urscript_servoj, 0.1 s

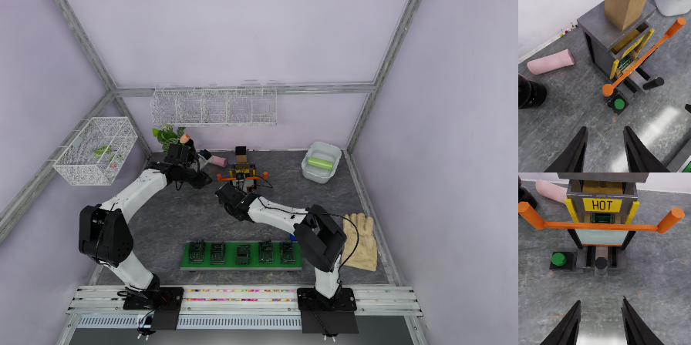R joints 52 106 76 -27 32 38, 348 0 133, 71 5 -70, 8 -100 1, 42. L joints -14 98 81 -37 17 21, 422 156 174, 47 -41 -78, -65 -76 1, 43. Camera -128 -87 884, 63 2 -77, 1 -100 -2
servoj([0.9084, 1.8447, 1.3297, -0.4695, 0.5563, 0.6567]) # right
rq_move(137) # right
servoj([-0.2401, 1.7059, 1.4081, -0.6500, 0.2997, 0.3742]) # left
rq_move(135) # left

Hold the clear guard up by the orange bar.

servoj([0.9143, 1.8550, 1.3435, -0.4913, 0.5779, 0.6774]) # right
rq_move(138) # right
servoj([-0.2438, 1.7117, 1.4238, -0.6581, 0.3086, 0.3844]) # left
rq_move(138) # left
